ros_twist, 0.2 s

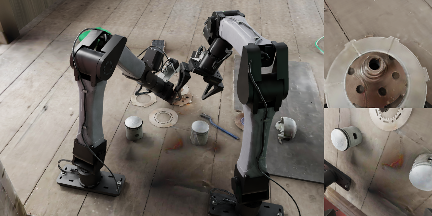R 268 -25 188, -19 42 -89, 30 -84 -46, 92. L 425 73 43, 56 -41 -72, -54 -84 6, 88. Camera -506 -101 787, 74 16 -66, 22 -98 0

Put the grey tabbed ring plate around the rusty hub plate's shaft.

right_twist: {linear: {x: 0.000, y: 0.000, z: 0.000}, angular: {x: 0.00, y: 0.00, z: 0.00}}
right_gripper: {position: 0.092}
left_twist: {linear: {x: 0.012, y: -0.005, z: -0.023}, angular: {x: 0.02, y: 0.01, z: 0.03}}
left_gripper: {position: 0.083}
